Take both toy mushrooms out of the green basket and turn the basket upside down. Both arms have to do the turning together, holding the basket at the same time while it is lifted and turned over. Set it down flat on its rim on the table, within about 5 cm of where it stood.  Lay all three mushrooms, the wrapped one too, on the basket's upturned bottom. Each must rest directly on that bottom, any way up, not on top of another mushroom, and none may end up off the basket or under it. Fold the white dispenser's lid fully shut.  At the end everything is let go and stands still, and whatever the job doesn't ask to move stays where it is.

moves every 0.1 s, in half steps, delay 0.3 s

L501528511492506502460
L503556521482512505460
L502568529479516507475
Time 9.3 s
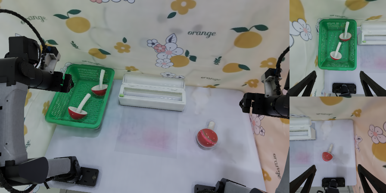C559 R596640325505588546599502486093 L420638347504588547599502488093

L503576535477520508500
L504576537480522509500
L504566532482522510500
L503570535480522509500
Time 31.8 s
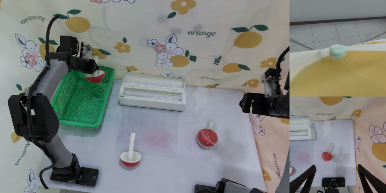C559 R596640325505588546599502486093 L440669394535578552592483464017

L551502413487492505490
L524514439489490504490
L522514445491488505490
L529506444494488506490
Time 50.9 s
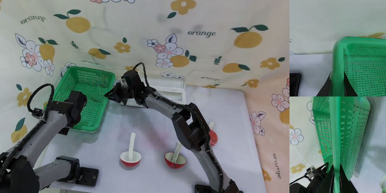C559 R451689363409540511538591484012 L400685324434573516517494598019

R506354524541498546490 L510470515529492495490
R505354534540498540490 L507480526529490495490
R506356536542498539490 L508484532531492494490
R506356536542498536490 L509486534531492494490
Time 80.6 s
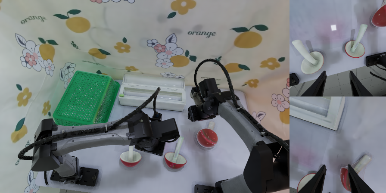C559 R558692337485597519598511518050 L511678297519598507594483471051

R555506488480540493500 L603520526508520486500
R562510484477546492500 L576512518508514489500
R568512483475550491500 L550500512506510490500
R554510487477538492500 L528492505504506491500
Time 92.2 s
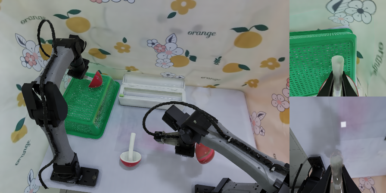C559 R536681297502600499519500598023 L420680387485597519530486594018

R458500461498440501490 L504466516517496498490
R457500462498440501490 L504466511515496499490
R453498464499440503490 L503466505511498499490
R451494465500440504490 L503468501508498498490
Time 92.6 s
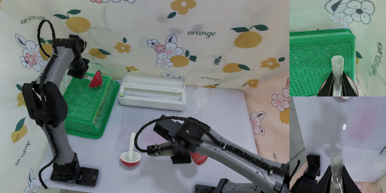C559 R530681290502600499492501600023 L420680388485597520530485594018

R448490467501440506490 L501476497
R448490467499440507490 L500484500
R448490467499440507490 L500492500
R449494464499440507490 L502496499
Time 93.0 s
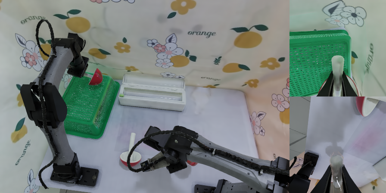C559 R524684284504600499465503593023 L420677389486596525528480594018

R446496463499438507490
R450520466498444505490
R451540468498450505490
R462540475498462505490
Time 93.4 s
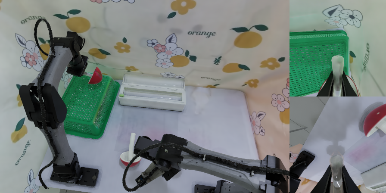C559 R517685279504600500440503580023 L420676389486595526527478594018

R474556478498474505490
R480562484498484505490
R481566485498490505490
R480544488499492507490
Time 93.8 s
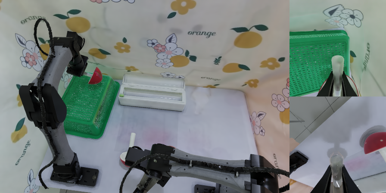C559 R512690276504600500425503567023 L420675389486596526527479594018

R479534491499492507490
R479526491499494507490
R485530490498494505490
R489528488499494503490
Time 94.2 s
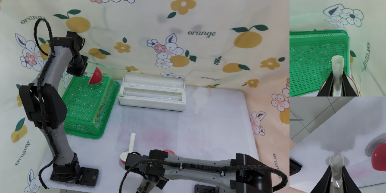C559 R511701274505600500423504563023 L420675389486596526527479594018

R492522489499494503490
R490518490
R492516489
R494516489
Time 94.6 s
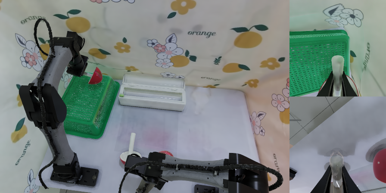C559 R509707274503600501422502563023 L420675389486596526527479594018

R496516489
R496512489
R496506489496498502520 L500502500500500500525
R496500489496498502520 L500502500500500500525
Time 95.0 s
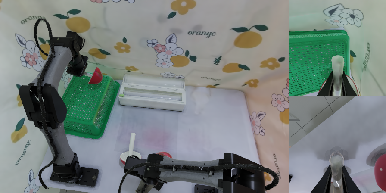C559 R508710274502600501422501562023 L420675389486596526527479594018

R499498489498498501517 L500502500500500500522
R500498488
R500498488
R501498490
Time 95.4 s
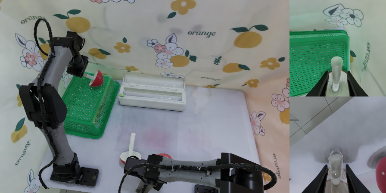C559 R508711274501600502422500562041 L420675389486596526527479594041

R502496495
R502496495
R502498495
R503498496
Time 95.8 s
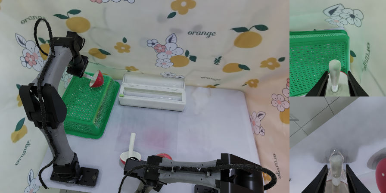C559 R507711273501600502421500561042 L420675389486596526527479594042

R503498496
R504498498
R502496499
hold
hold
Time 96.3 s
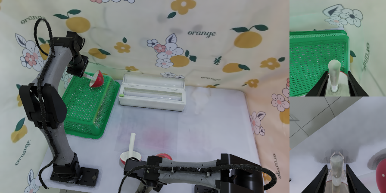C559 R507711272501600501421500561042 L420675389486596526527478594042

hold
hold
R498498501
hold
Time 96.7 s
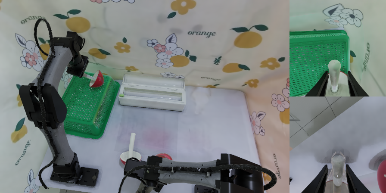C559 R508711272502600500421501561042 L420676389486596526527479594042

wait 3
R498454501 L500452500503500501500
R498406501 L500404500
R496366502 L516386475506512503508
R499348503 L532404442501522506508
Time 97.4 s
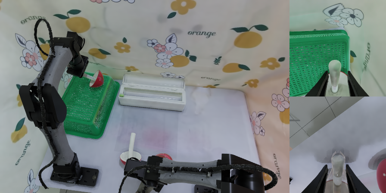C559 R508711272502600500421501561042 L420675389486596526527479594042

R524386514493506499460 L546468404488532511505
R545424528487512498460 L552490399489538513500
R553452539486516499481 L546498409496538514500
R546468550486518508500 L540498423500536513500
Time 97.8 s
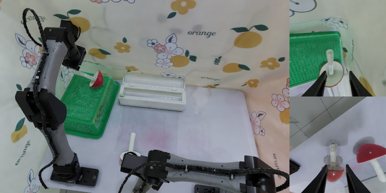C559 R504690273495600502421495561031 L423660387487594533532473591049

R532478551485516515500 L541494437507536512500
R529486553485516519500 L541496441508536514500
R529498550484516520500 L542498439508536514500
R526502552485514522500 L542498439508536514500
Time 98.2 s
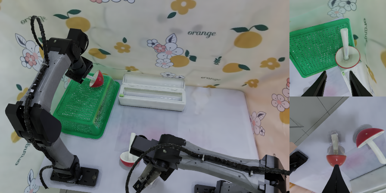C559 R511683279495600497428498569000 L431661371489595528547480586050

R520498553486514524500 L540500440508536514500
R514496556487514526500 L539502438509536513500
R514496556488514527500 L539504438509536513500
R517496557488514527500 L539504438509534513500
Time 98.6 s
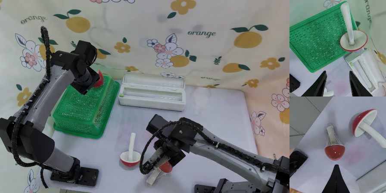C559 R518681289484598490440498580000 L440662358492595531565482573050

R517498557488514527500 L540504440509534513500
R517498557488514527500 L540508440509532513500
R516500559488514527500 L537512439509532513500
R516500562489514526500 L537514439511532512500
